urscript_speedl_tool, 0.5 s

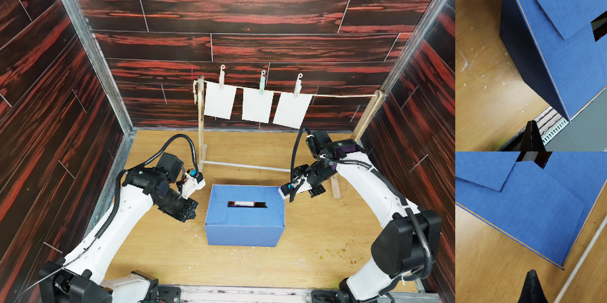R 219 710 394, -41 91 0, -43 -20 88, 0. L -109 698 307, 42 91 3, 78 -34 -52, 0. Camera 893, 0 78 63, 100 0 0

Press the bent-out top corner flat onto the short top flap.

speedl(in_tool([0.001, 0.001, -0.003, 0.00, 0.00, 0.01]), a=5) # right
rq_move(255) # right
speedl(in_tool([-0.001, 0.000, 0.004, -0.01, -0.02, 0.00]), a=5) # left
rq_move(255) # left
